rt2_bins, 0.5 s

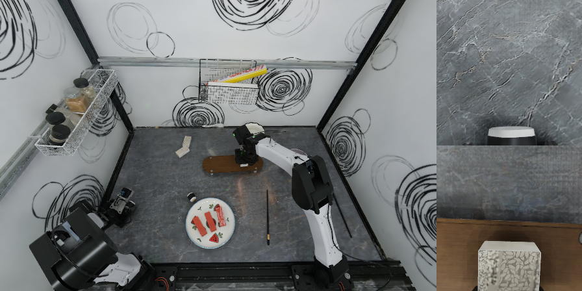R 472 -73 53, 35 3 -93, 9 -100 0, 36. L 255 439 20, 69 -17 -70, -42 -88 -20, 50. Camera -57 67 800, 64 -2 -77, -1 -100 1

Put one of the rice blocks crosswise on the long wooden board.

0 128 128 128 128 128 128 185 128 128 128 128 128 128 115
